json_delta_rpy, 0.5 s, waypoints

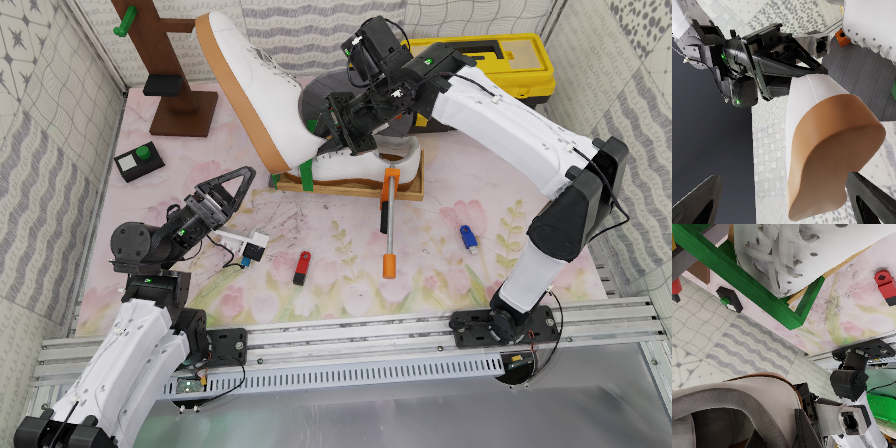R 264 35 280, 8 70 -71, -83 -35 -44, 18. L 199 154 297, 55 -78 29, 60 12 -79, 88. Camera -192 26 833, 48 -2 -88, -7 -100 -2

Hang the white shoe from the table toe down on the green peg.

{"right": {"position": {"x": 2.1, "y": 21.0, "z": 28.9}, "rotation": {"roll": 6.5, "pitch": 0.0, "yaw": 3.9}, "grip": 0.00}, "left": {"rotation": {"roll": 0.0, "pitch": -0.1, "yaw": 0.0}, "grip": 0.98}}
